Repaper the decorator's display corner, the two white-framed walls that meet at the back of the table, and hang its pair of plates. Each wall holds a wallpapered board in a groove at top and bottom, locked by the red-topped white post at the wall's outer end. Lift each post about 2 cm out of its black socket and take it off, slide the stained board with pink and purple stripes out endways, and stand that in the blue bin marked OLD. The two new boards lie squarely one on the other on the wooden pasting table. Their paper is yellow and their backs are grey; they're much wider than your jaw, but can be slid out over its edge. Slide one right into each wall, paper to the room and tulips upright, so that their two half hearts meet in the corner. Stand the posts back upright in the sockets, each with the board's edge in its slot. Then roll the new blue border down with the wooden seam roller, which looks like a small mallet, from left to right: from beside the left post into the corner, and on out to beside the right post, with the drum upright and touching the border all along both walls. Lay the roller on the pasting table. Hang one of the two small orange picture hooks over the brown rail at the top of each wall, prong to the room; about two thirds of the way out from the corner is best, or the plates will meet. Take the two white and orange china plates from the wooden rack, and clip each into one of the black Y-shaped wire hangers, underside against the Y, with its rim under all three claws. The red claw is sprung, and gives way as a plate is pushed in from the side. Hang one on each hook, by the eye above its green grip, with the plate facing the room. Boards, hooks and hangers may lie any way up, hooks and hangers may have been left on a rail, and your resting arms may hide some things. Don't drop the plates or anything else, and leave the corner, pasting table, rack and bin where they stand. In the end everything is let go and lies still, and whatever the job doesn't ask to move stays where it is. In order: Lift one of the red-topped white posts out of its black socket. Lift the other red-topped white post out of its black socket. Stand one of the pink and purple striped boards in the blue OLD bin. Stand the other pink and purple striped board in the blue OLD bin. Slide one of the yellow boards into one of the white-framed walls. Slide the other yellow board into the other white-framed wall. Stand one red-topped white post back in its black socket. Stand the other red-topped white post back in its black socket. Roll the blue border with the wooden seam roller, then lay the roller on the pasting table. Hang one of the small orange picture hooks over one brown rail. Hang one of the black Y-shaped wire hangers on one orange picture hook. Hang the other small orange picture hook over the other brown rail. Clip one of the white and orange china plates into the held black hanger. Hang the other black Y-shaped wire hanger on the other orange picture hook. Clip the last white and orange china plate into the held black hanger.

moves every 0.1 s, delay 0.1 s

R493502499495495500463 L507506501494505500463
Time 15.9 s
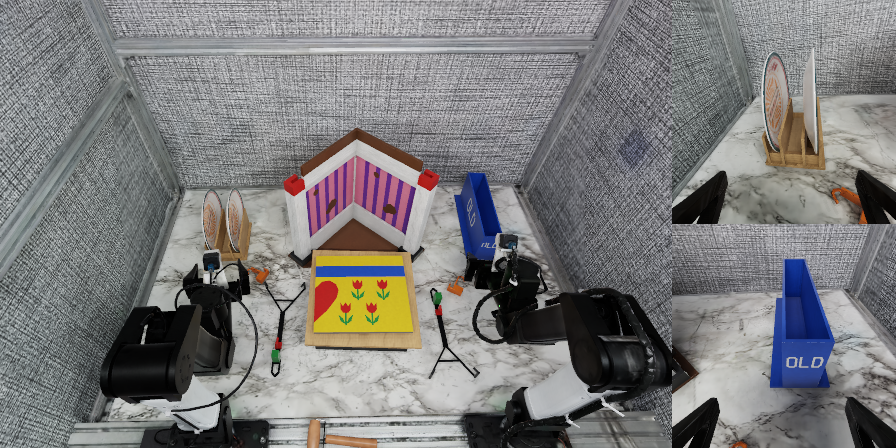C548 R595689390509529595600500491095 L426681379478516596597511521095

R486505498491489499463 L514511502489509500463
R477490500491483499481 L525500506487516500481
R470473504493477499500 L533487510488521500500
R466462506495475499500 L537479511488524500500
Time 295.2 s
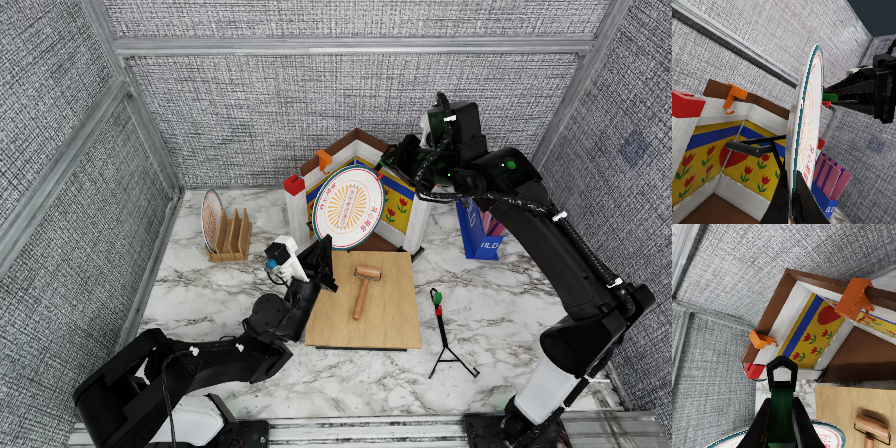C548 R522614394453550573572569498016 L494637365540470587575457451005

R483526484488493496490
R481527482487492496490
R481527480487491497490
R480527481487491497490
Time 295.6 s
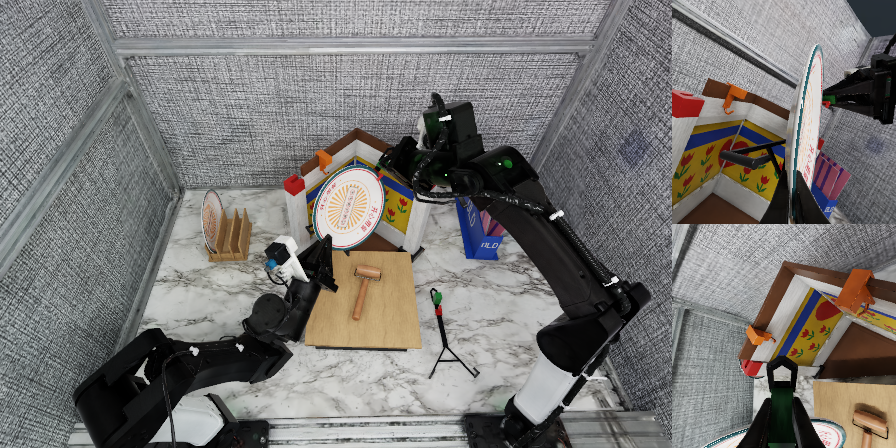C548 R521616393454553571573568497016 L494637365540470587575456450005

R480526481487491497490
R481521482490491498490
R482515482492492499490
R483515482492492499490
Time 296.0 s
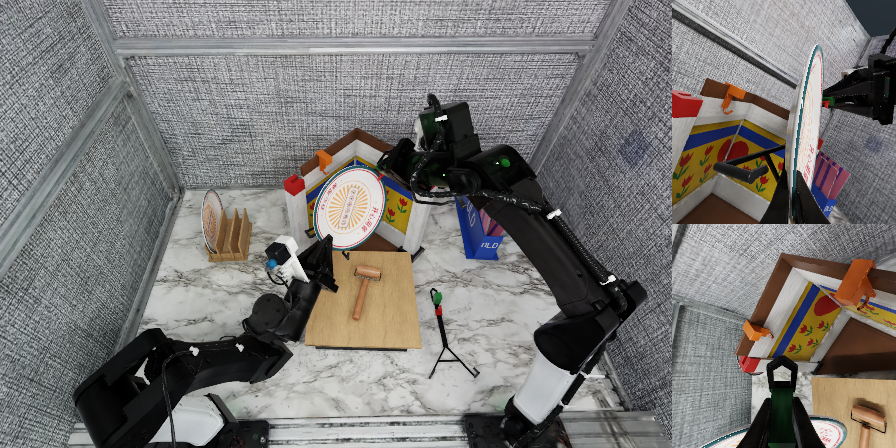C548 R521617393454555569574567496016 L494637365540470586575457450005

R483515482492492499490
R483515482492492499490
R483515482492492499490
R483515482492492499490
R484515483492492499490
R485515483492492500490
R485515483492492499490
R486521481489491498490
R487527479485489496490
R487528478481487496490
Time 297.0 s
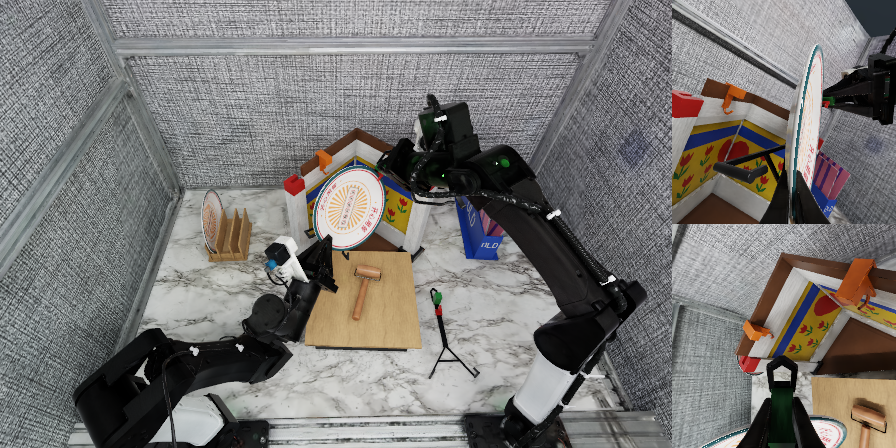C548 R520617393454555570574567496016 L494637365540470586575457450005

R487530477479486496490
R485528480478487500490
R485525482479489504490
R485518481482491508490
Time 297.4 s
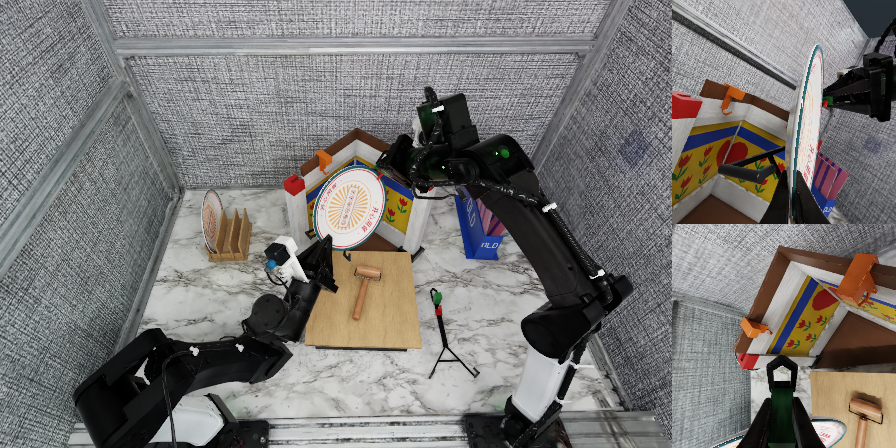C548 R520617393453560565575566494016 L494636364541469586575457449005

R486511481485494512490
R486510481485495513490
R487509480485496514490
R487506479487495515490
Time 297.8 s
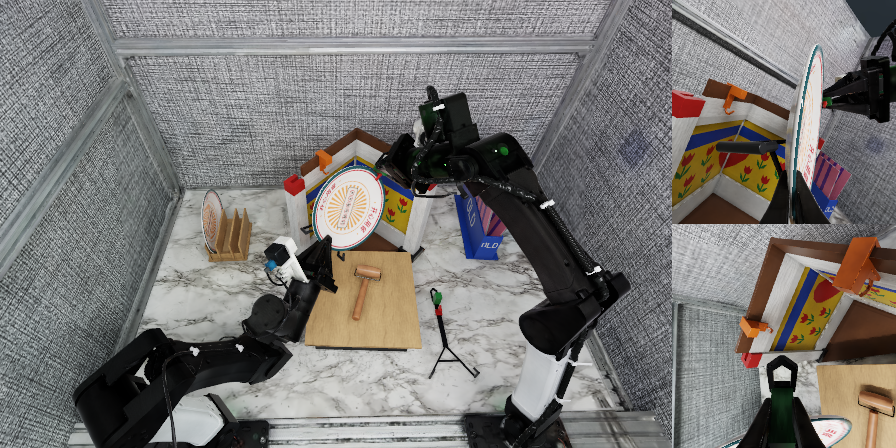C548 R520618394450560562570570488016 L494637365540470586575457450005

R487505479488494515490
R485503480491490514490
R483501480493487514490
R483500480497483513490
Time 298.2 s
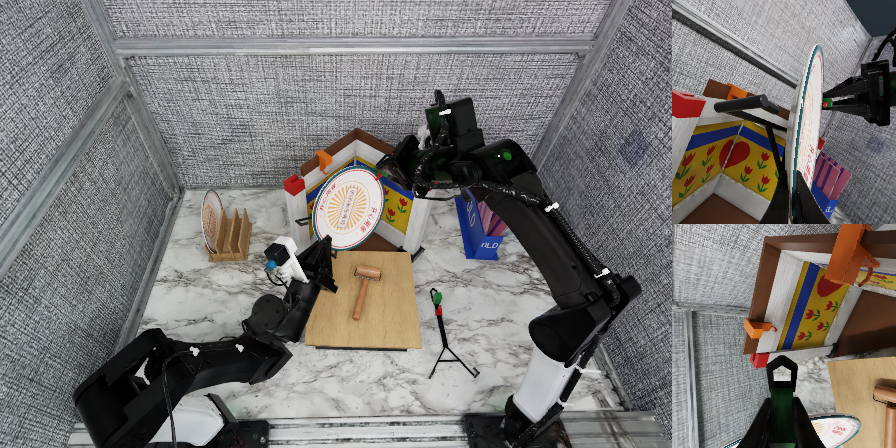C548 R520619394445557561561578482016 L494637365540470587575457450005

R483499479500481512490
R484500479501480511490
R485501479501480510490
R489503480501482506490
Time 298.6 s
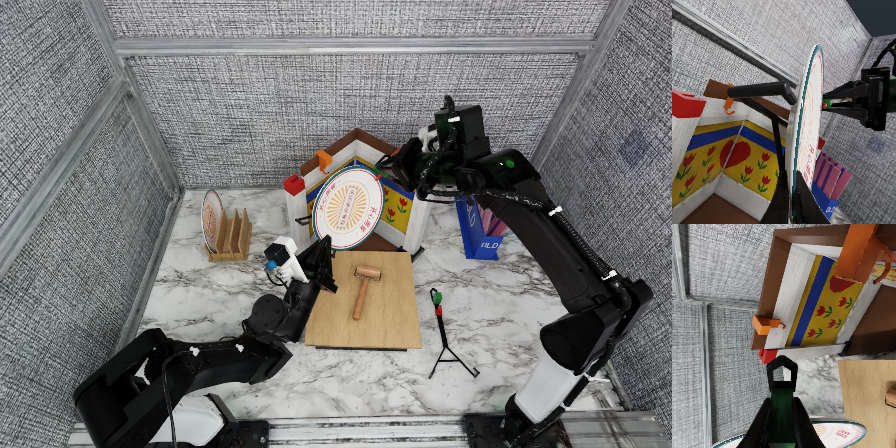C548 R520619394438551559555582487016 L494637365540470587575457450005

R492504482501484503490
R496506488500488498490
R500508494500491494490
R503505498501493493490
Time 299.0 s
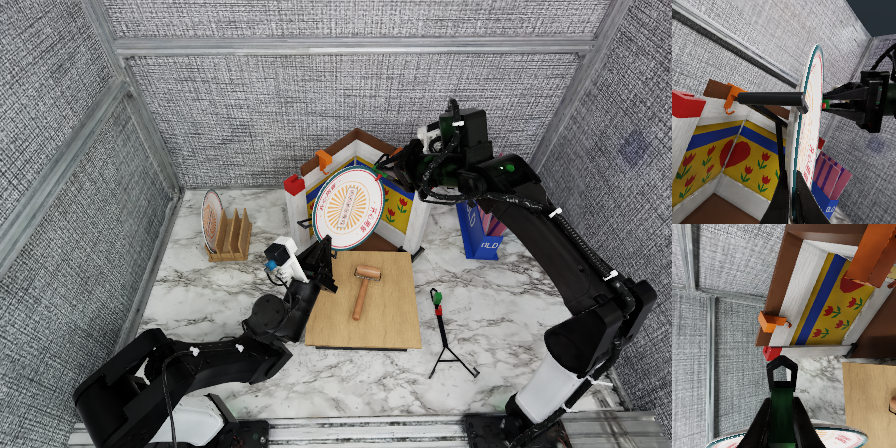C548 R520619394433546558553584494016 L494637365540470586575457450005

R505502502502495493490
R508501506502496494490
R510499509503497495490
R508497507502498497490
